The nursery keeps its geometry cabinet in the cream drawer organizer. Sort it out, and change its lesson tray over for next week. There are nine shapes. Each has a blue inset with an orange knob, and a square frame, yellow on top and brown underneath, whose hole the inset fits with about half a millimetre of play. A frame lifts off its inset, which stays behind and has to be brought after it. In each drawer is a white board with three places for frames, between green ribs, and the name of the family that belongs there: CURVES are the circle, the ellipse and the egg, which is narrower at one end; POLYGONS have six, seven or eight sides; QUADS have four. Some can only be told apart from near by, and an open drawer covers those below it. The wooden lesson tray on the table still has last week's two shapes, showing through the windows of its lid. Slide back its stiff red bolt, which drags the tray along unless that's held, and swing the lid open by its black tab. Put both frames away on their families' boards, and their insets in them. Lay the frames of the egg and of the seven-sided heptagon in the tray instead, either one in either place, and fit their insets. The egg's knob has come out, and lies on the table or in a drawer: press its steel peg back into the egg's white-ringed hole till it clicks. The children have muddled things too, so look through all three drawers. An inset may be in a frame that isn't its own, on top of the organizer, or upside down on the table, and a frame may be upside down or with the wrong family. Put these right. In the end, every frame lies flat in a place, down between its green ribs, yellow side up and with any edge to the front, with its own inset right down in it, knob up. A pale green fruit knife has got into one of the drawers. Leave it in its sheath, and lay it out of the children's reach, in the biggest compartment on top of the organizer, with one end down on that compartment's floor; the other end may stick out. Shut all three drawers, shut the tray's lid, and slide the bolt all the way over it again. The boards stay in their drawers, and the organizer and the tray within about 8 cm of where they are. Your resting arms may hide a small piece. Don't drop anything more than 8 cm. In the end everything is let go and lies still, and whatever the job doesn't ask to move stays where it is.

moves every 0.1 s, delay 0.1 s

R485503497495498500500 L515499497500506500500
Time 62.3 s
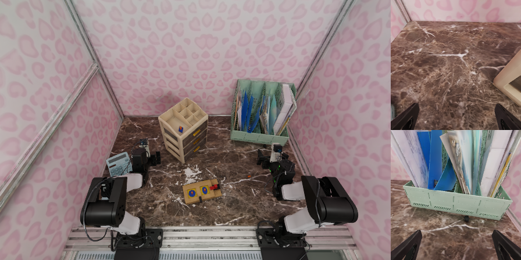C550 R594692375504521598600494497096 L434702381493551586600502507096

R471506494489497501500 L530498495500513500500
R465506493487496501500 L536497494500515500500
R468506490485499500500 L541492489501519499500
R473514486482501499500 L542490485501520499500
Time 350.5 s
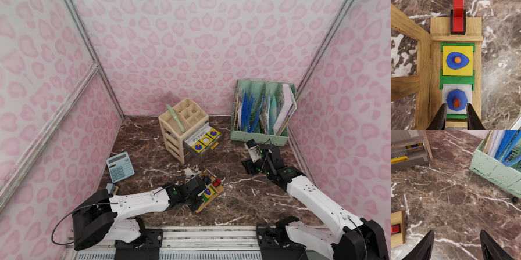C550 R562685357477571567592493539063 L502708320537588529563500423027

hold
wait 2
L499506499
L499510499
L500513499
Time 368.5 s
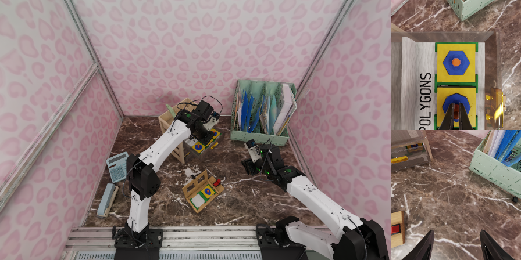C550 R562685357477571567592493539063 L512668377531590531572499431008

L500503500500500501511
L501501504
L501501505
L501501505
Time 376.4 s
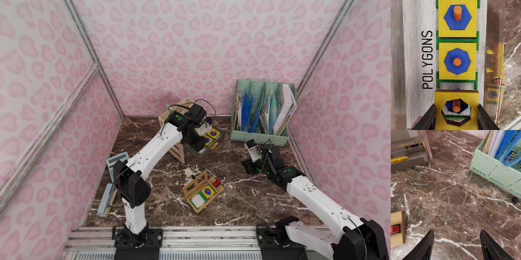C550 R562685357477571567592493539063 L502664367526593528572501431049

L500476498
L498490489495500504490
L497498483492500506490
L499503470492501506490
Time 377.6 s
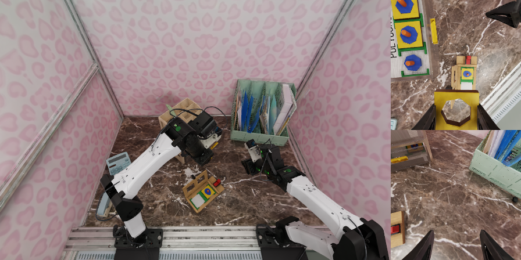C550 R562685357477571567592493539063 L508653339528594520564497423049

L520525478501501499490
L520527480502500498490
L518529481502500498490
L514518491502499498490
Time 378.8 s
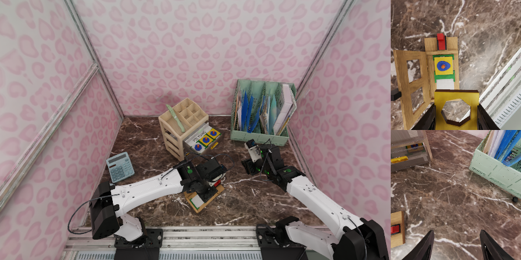C550 R562685357477571567592493539063 L511685318528595515559495419049

L484534508505496499490
L491522509505497499490
L490523511505497499490
L491523511505497499490
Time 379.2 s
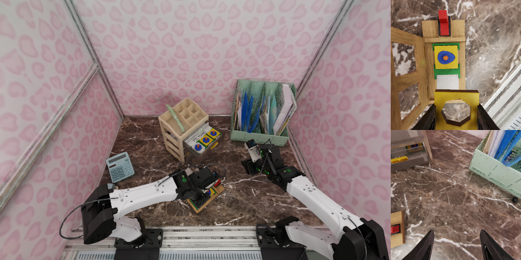C550 R562685357477571567592493539063 L505695317527595516560496420049

L487529510504497500490
L491520509504498501490
L497516509504499500490
L501514509504500500490
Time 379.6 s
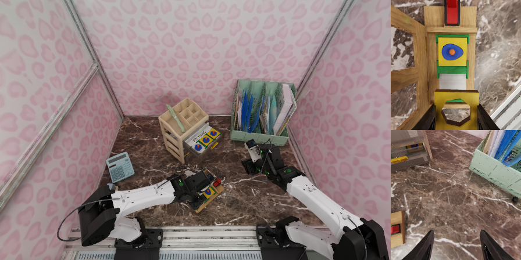C550 R562685357477571567592493539063 L501703318527595518563497422049

L499517507503500501490
L498515507503500502490
L498515507502500502490
L498516506502500503490
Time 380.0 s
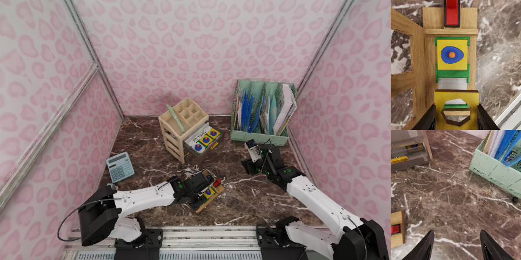C550 R562685357477571567592493539063 L502706318530594519562496422049

L497518505501500503490
L497518504501500504490
L497517505501500504490
L497516505501500503490
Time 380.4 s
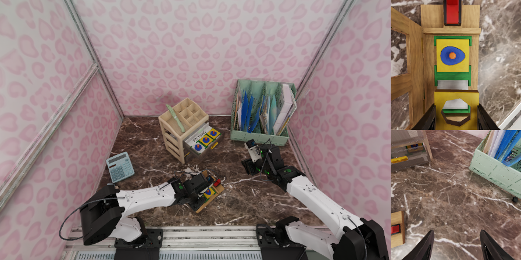C550 R562685357477571567592493539063 L502708318530593520563497422049

L497513504501500503490
L496511504501500504490
L497509504501500504490
L496509504501500504490
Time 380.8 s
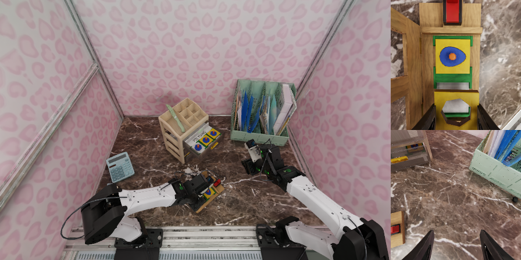C550 R562685357477571567592493539063 L502710319530593520563496422049

L496508504501500504490
L496508503501500504490
L496507503501500504490
L497504502
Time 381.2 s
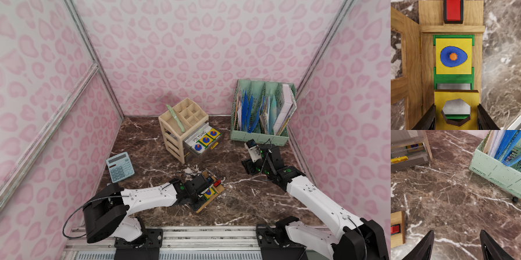C550 R562685357477571567592493539063 L502711319529594520562498422049

L498502502
hold
hold
hold
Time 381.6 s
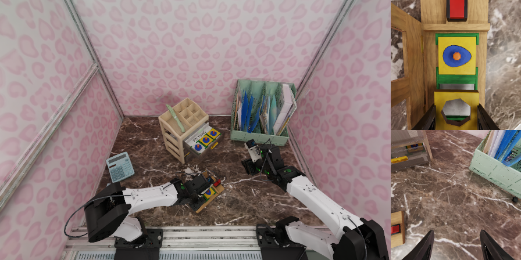C550 R562685357477571567592493539063 L501712320527594521562500422049

hold
L500503499
L500505498
L500508498
L500508497499500501490
L501506498
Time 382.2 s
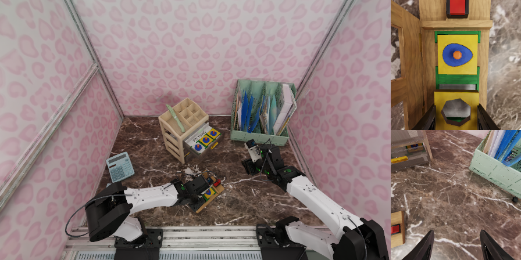C550 R562685357477571567592493539063 L501714320526594521562500422049

L502504498
L501503499
L501502499
L500502499
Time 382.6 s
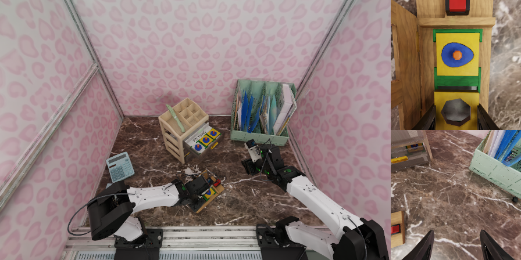C550 R562685357477571567592493539063 L501715320526594521562500422049

L501501498
L501501498
L500501498
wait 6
L501501499
L501502499
L500503499499500501490
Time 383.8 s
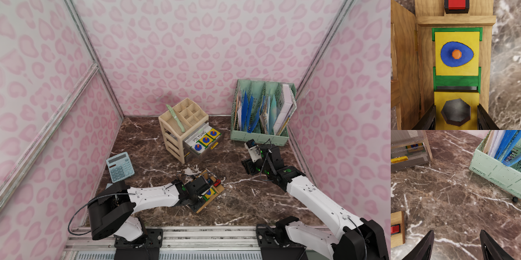C550 R562685357477571567592493539063 L501716319526594521562500422049

L500504500
L500503500
L501502500499500501490
L501503500
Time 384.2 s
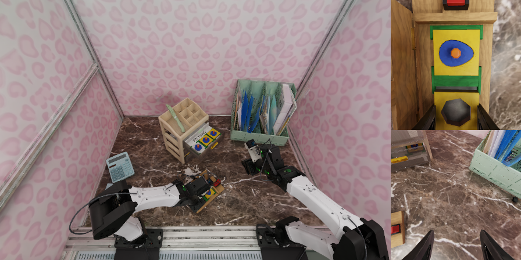C550 R562685357477571567592493539063 L501716319525595520562500422049

L501504500
L501505500499500502490
L501505500
L501505500
L501505500
L501505500
L501505500
L501505500
L501505500
L501505500
L501505500
L501505500
L501503500
L501500500500500500490
L501497500500500499490
L501493500501500497490
L501490501
L502486501
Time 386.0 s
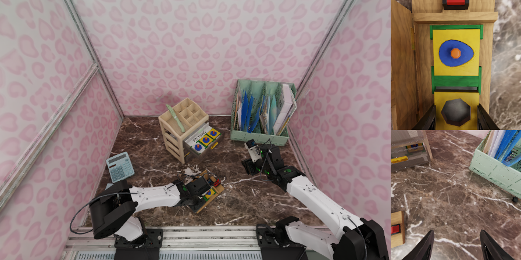C550 R562685357477571567592493539063 L501716319525595520562501422049

L502486501
L501488501
L502491501
L503493502
